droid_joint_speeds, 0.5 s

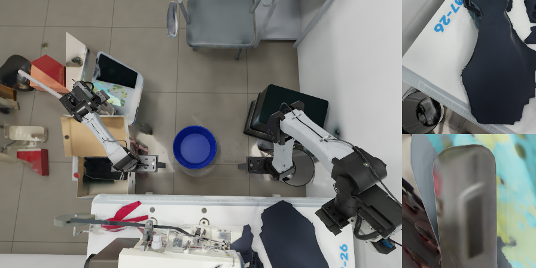R joints -139 177 115 -13 -1 -3, -383 -643 430, -18 -17 -97, -70 71 0, 91. L joints 29 56 95 -90 -1 -1, 156 398 1072, 54 32 -78, 50 -86 -1, 86. Camera 18 -6 1705, -16 0 -99, -2 100 0

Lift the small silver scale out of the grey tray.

[0.00, 0.16, 0.24, -0.13, 0.01, 0.00, 0.00, 0.00, 0.00, 0.00, 0.00, 0.00, 0.00, 0.05]
